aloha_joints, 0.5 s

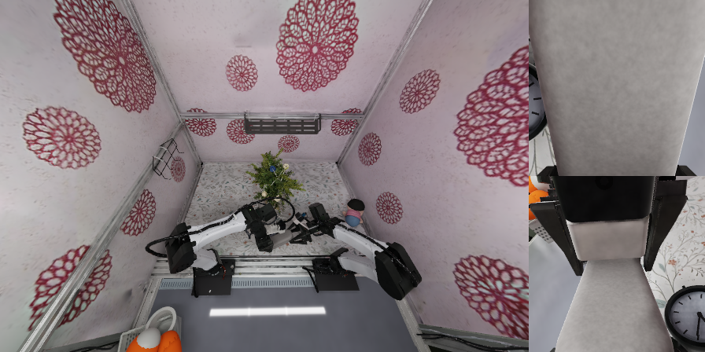R joints 27 65 25 -17 -74 -30, 105 -72 148, -29 93 -25, 90 17 -40, 56. L joints -59 82 62 -61 25 13, 76 38 136, -26 -36 -90, -91 -21 35, 67. Camera -132 61 892, 64 -1 -77, -1 -100 1
[-1.025, 1.424, 1.082, -1.057, 0.442, 0.218, 0.75, 0.463, 1.133, 0.439, -0.301, -1.289, -0.530, 0.63]

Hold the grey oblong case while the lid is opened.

[-0.990, 1.382, 1.080, -1.087, 0.465, 0.280, 0.65, 0.461, 1.129, 0.445, -0.301, -1.298, -0.553, 0.51]
